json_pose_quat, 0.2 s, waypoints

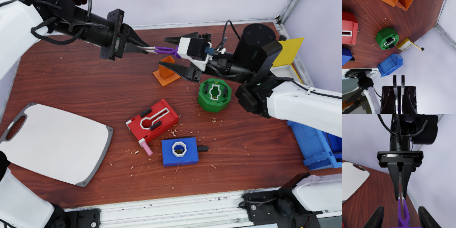R 335 -12 278, 37 93 2, 78 -32 53, 46. L 371 43 259, 10 -78 -61, 79 -31 53, 10. Camera 10 11 617, 44 -5 -90, -9 -100 0
{"right": {"position": [0.335, -0.012, 0.278], "rotation": [0.222, -0.448, -0.540, -0.677], "gripper": 0.046}, "left": {"position": [0.371, 0.043, 0.259], "rotation": [0.413, 0.795, 0.418, -0.152], "gripper": 0.010}}

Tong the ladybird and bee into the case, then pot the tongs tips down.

{"right": {"position": [0.334, -0.011, 0.280], "rotation": [0.224, -0.442, -0.541, -0.680], "gripper": 0.047}, "left": {"gripper": 0.005}}
